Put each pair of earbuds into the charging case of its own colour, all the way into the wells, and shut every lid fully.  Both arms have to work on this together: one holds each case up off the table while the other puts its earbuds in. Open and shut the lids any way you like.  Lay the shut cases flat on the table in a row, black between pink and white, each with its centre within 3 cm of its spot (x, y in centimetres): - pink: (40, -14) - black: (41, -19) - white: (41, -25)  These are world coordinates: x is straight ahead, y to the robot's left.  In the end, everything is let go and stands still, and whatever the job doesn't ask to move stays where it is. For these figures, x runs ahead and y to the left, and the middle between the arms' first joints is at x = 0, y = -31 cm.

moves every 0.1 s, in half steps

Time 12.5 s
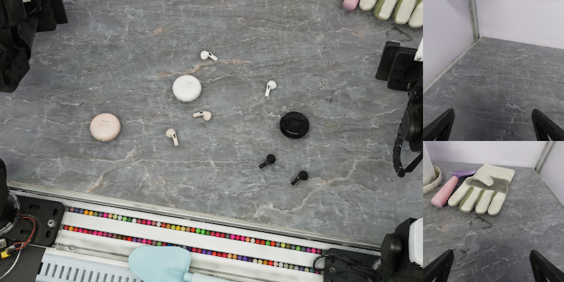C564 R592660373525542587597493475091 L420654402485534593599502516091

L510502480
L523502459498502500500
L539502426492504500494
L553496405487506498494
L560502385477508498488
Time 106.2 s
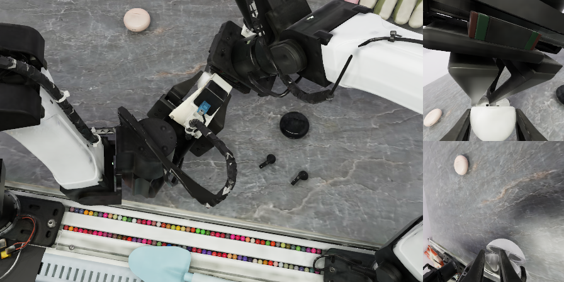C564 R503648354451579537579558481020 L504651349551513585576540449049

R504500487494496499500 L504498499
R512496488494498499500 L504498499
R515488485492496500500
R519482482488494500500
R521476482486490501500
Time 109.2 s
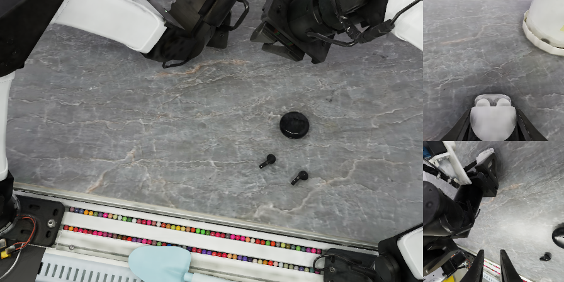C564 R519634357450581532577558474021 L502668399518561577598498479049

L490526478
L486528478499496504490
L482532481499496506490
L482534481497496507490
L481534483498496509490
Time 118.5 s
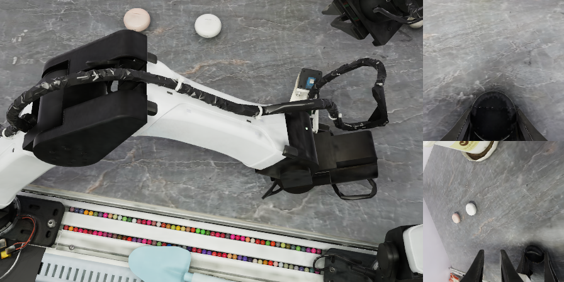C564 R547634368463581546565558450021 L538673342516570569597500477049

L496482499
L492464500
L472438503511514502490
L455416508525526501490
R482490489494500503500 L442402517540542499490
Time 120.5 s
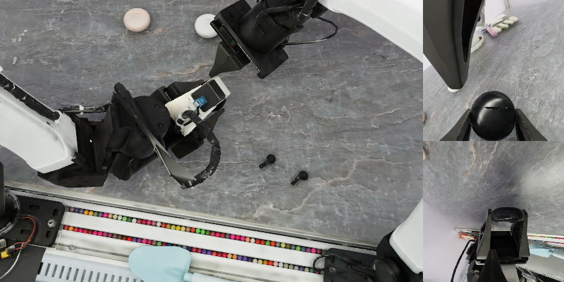C564 R503641347443582496562539432000 L502656348563533570557541429049

R508520488491502498500 L513448506506498478490
R508520486491500496500 L511456504505498481490
R508518488491500498500 L509468504503498485490
R504512491493500497500 L507482503502498491490
R505508493 L503492504
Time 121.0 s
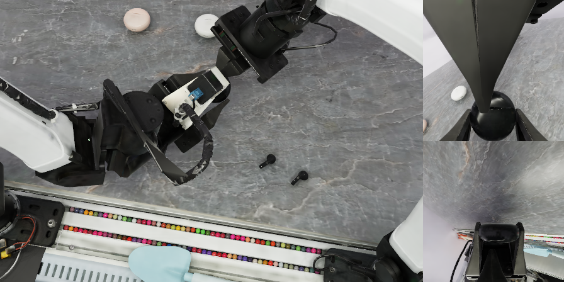C564 R503643346444582493562537431000 L504651348566526571561537430049

R503502495 L502496502
R504500497
hold
L498504500
L498506500
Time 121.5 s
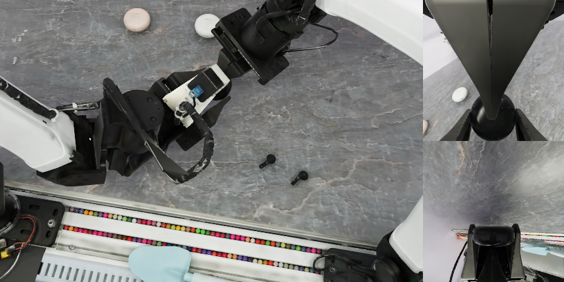C564 R503644346444583492563535430000 L504650348565524572562537431049

L498506500
L500506500
L500506498
L500506498
L500506500
L498506500
L500504500
L500504498
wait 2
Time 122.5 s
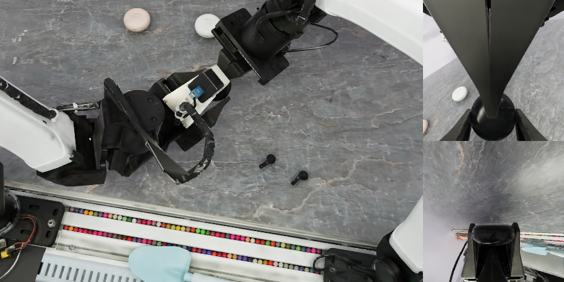C564 R504644345445583492563535430000 L504650348565525572562537431049

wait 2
R498506502503502504500
R499516504505504505500
R501522508503504506500
R504522511503504504500
R508510519503504504500
R514512522
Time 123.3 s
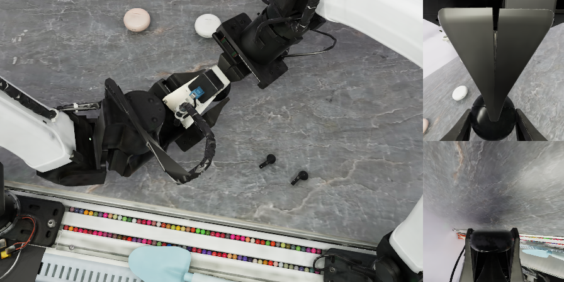C564 R503646346442581492561536430000 L504651349565526572562538431049

R519512525
R522514528
R522516530506500497500 L502496500
R522516530507500497500 L502496500
R519504525508498499500
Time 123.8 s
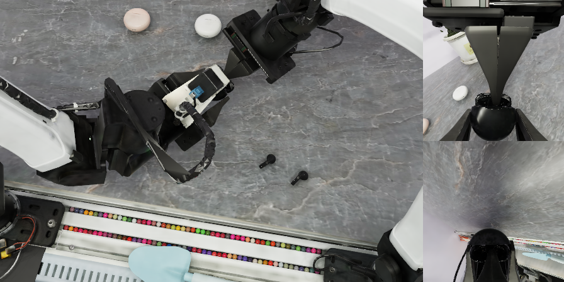C564 R507649350442581492560536429000 L504650349564525572562538431049

R518494519508498499500
R537488501504500497514
R557486481500502492507
R572510440489514476520
R577532402482522461514
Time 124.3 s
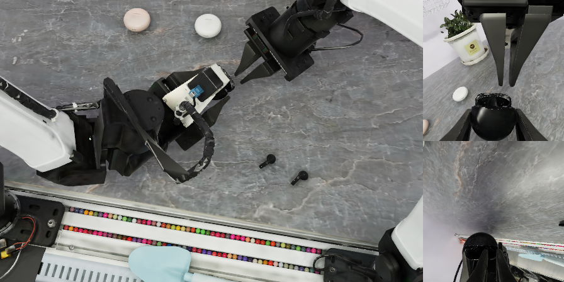C564 R515649348446584494559533426017 L504650349565525572562537431049

R572554383476532450524
R562564387475536444515
R552572409478536447508
R549576428483534452500
R539570456489528465500
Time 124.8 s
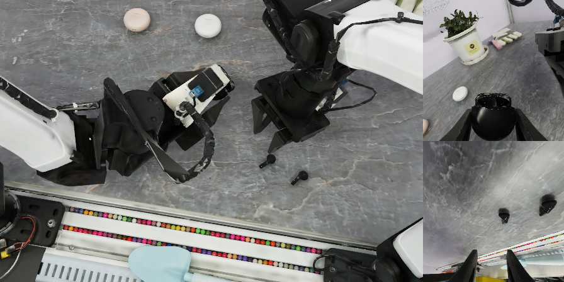C564 R523660329468594486553505416037 L504650349565525572562537431049

R528560476498520476500
R515536495504514487500
R510522500504508491500
R508512499503504493500
R509510494501502494500
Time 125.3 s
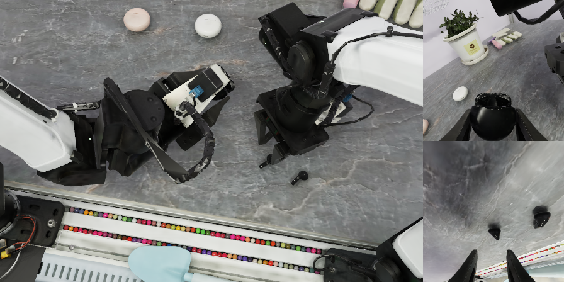C564 R525666327474596487547501412037 L504650349565525572562537431049

R511510492499502494500
R510510490499502494500
R508508490499502494500
R505504495
hold
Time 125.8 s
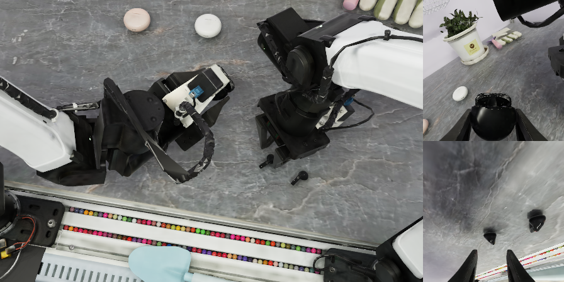C564 R526668326477596487546499411037 L504650349565525572562537431049

hold
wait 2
R502506502
R505514505
R505522507
R506528511
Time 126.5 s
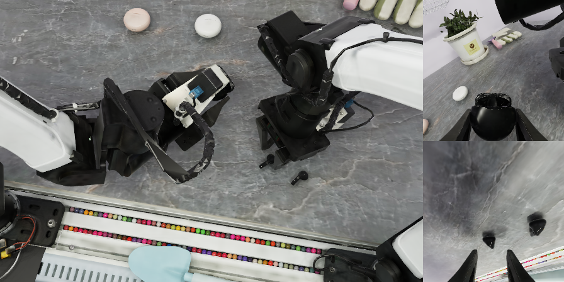C564 R526669326477596487546499411037 L504650349565525572562537431049

R504530509
R504528509
R502520510
R502516510
R501512508
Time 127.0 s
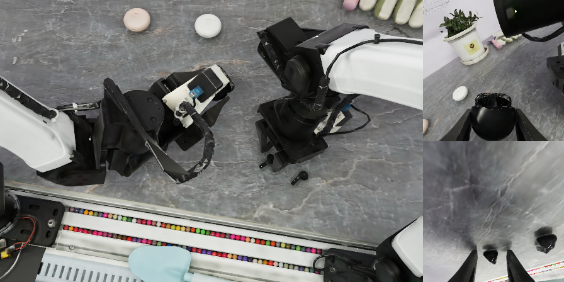C564 R527673327477597487546499411037 L504650349565525572562537431049

R503508506
R503506504
R505506503
R505506503
R502504502
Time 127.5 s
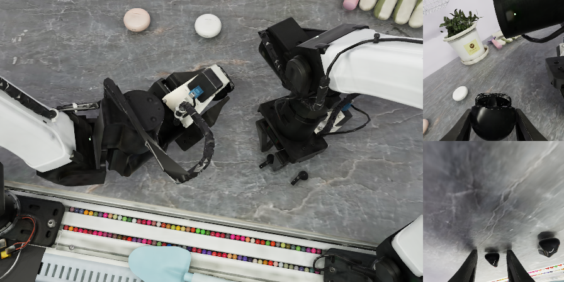C564 R527674327477596488546500411037 L504650349565525572562537431049

R502504500
R502504500
hold
hold
R502502500
hold
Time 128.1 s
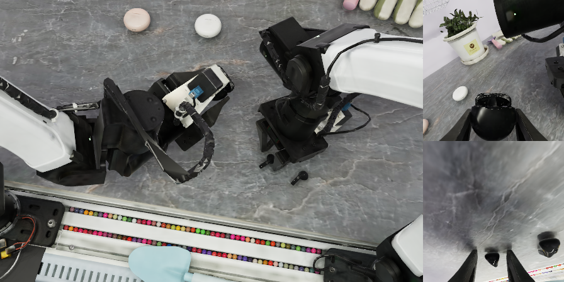C564 R527674327476596487546500411037 L504650349565525572562537431049

R502502500500500498475
R502502500500500498475
R502502500500500498486
R502502502
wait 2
R501480504502500498507
R499458506
